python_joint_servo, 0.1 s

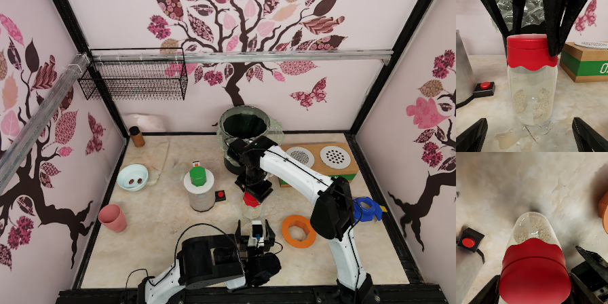R joints 41 125 119 -86 0 85, 309 -27 143, -2 -1 -100, -70 -72 2, 67. L joints -79 126 44 63 -77 -18, 236 -26 72, 100 -1 -5, -1 -100 -2, 91. Camera -132 62 905, 65 0 -76, -2 -100 -1
right.servo_j([0.722, 2.180, 2.084, -1.497, 0.001, 1.490])
right.gripper.move(0.067)
left.servo_j([-1.377, 2.206, 0.765, 1.105, -1.350, -0.320])
left.gripper.move(0.091)

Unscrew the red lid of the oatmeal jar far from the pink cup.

right.gripper.move(0.026)
left.servo_j([-1.328, 2.266, 0.794, 1.188, -1.305, -0.263])
